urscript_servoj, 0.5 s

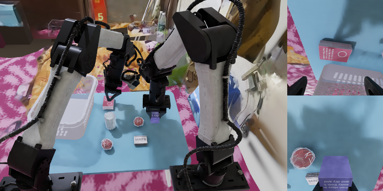R joints 22 113 57 -35 0 28, 284 -119 62, -2 -1 -100, -11 -99 1, 28. L joints -27 144 115 -67 -15 57, 422 66 84, 2 28 -96, -100 -8 -4, 92. Camera -249 0 666, 73 -9 -67, -9 -100 4
servoj([0.3760, 1.9765, 0.9985, -0.6170, 0.0013, 0.4819]) # right
rq_move(179) # right
servoj([-0.4676, 2.5165, 2.0107, -1.1770, -0.2620, 1.0013]) # left
rq_move(5) # left

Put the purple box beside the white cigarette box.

servoj([0.3764, 1.9653, 0.9945, -0.6233, 0.0006, 0.4843]) # right
rq_move(182) # right
servoj([-0.4664, 2.6255, 2.0952, -1.1944, -0.3153, 1.1585]) # left
rq_move(3) # left
